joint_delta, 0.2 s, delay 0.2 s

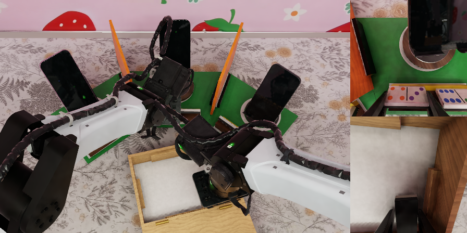R joints 44 104 68 -47 8 26, 265 -80 57, 18 -1 -98, 29 -95 6, 35. L joints -34 131 96 -25 -18 -27, 478 46 37, 56 -1 -83, -3 -100 -1, 53. Camera 6 7 759, 53 0 -85, 0 -100 0

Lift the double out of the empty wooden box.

R502500500500503500498 L501501500493507501491
